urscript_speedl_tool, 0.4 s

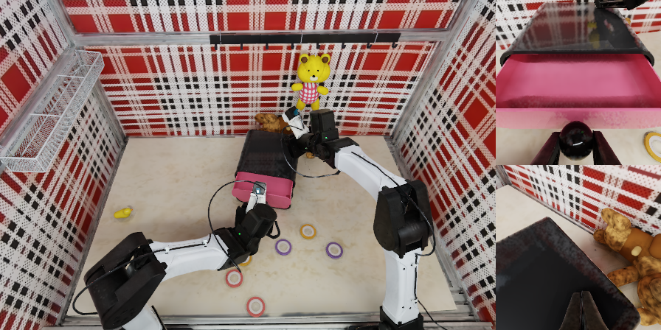R 128 700 683, -51 55 66, 79 -1 62, 0. L 33 746 460, 19 44 88, 98 0 -21, 28. Camera 896, 0 77 63, 100 0 0

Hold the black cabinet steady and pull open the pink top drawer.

speedl(in_tool([0.001, 0.000, -0.001, -0.01, 0.00, 0.01]), a=5) # right
rq_move(255) # right
speedl(in_tool([-0.035, 0.013, -0.082, -0.07, 0.00, 0.04]), a=5) # left
rq_move(102) # left
